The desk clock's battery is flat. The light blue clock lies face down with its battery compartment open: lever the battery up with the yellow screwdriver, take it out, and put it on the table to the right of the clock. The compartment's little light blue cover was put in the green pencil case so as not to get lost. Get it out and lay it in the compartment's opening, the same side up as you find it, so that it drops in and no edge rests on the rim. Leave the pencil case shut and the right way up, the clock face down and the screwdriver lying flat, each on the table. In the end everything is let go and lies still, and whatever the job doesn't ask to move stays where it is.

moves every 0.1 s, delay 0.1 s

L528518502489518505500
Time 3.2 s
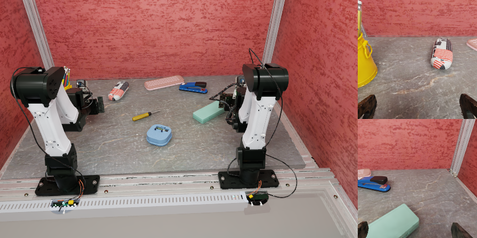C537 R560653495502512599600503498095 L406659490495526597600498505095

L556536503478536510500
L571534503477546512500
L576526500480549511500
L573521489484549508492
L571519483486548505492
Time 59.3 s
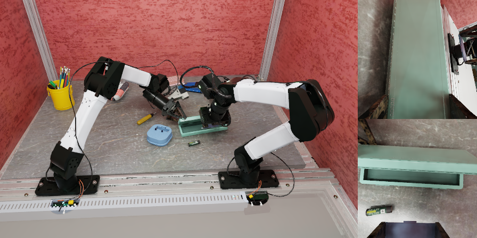C537 R531663451490587548598500521055 L507672468578551463512430429066

R498490505505501502500 L506504510537496508490
R497490505504500502500 L506503511538496508490
R497491504503500502500 L505502513540495507490
R497493504502500502500 L505501514542495507490
R497494504 L504500514543495506490
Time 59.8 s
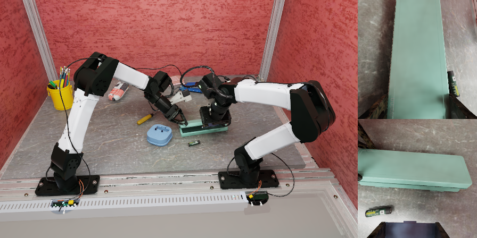C537 R531662452490586550598499521055 L508674466573567485516462409066

R497494504 L503499515542495506490
R498495503 L499502506532496506490
R498497502 L496506496522497505490
R498499501 L495503497512497503490
L495501498505497502490
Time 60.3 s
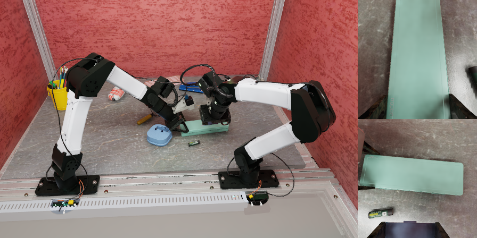C537 R530660453489585551598500521055 L508677465568572512517501401066

L495500498500498502490
L495500498500498502490
L495500498500498502490
L495500498500498502490
L495500498500498502490
L495500498500498502490
L504490501501500498522
L512480504502502493522
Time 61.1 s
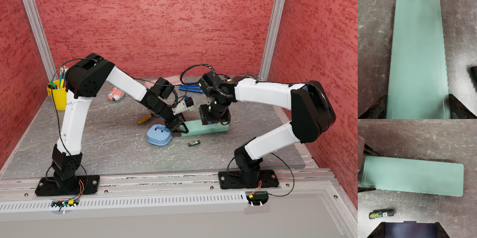C537 R530660453488585552598501521055 L508678465568572514518502402072

L514471503503502491517
L516458502503502489500
L511453500502501490500
L506450498500501491500
L498445494498501492500
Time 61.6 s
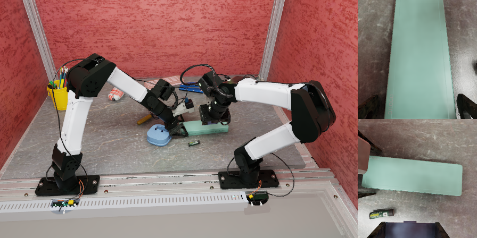C537 R530660453488585551598501521055 L507679464565575512517501402088

L492440491497501492500
L488425496499500490500
L482416502501499489500
L470422523503492489500
L461430541504487490500
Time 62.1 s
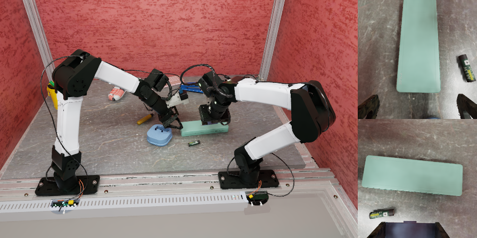C537 R530660453488585551598501521055 L499665465565574514521500402088

R488491506496516499500 L450447554503483491500
R476483511492532499500 L443459558502481493500
R458479516494538499500 L439472555503480494500
R454487514496540497500 L439479552504481494500
R454496505501539496500 L436490544503481495500
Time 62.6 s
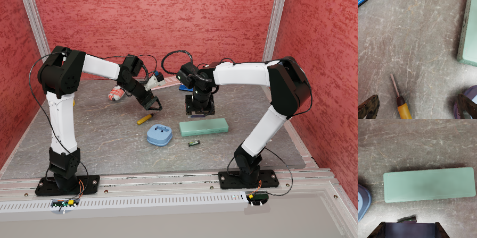C537 R513655459500589545600502497055 L472661489558575533549500413088

R451501503505538495500 L431501538500480497500
R444513497508533494500 L455500523500487497500
R441521494510528494500 L482493512502494496500
R457527497509519497500 L503484504504500495500
R474528502508512499500 L511479502505502494500
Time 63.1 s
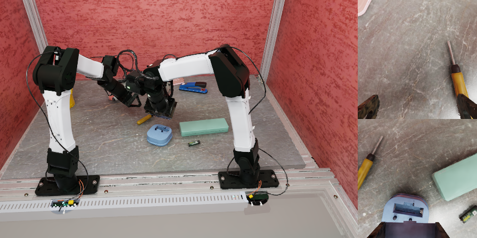C537 R480661459513587548594504467055 L451667498548578540565499424088

R503526505505508496500 L511478503505502494500
R515525508503506493500 L510478503505501494500
R518519506502504492500 L510479503505501494500
R520515504501503491500 L508480502504501495500
R518510503501502492500 L505482501503501496500
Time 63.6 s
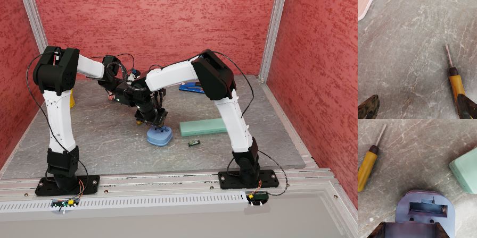C537 R478668459515586548592506461055 L453665498551576541564499423088

R517508502501501492500 L503486501503500497500
R517508501501501492500 L501492501
R518507501501501491500 L500497501
R515506501501501492500
R511504500501501494500 L499503499
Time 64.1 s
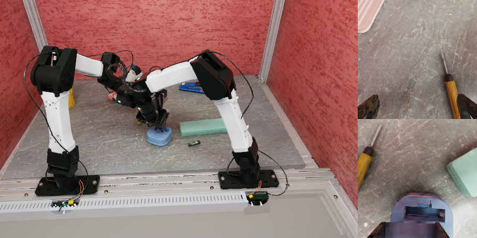C537 R480669460518585549592503461055 L454661499553573543564499423088

R508502499500501496500 L499503499
R505500499 L499503500
R502500499 L499503500
L499502500
L499502500
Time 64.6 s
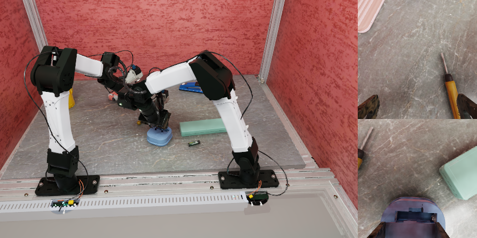C537 R483670460522585549592500460055 L454661499553573543564499423089

L499502500
L499503500
L499502500
L499502500
L499502500
L499502500
hold
L499502500
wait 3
R499502503500501502500
R499505505501502503500
R501506506501503502500
R502508505500503501500
R503507502
R504507501500501500500
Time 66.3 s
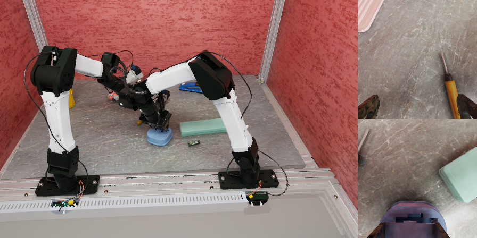C537 R484672461523584548590500457055 L454662499553573543564499423089

R503505500
hold
hold
hold
hold
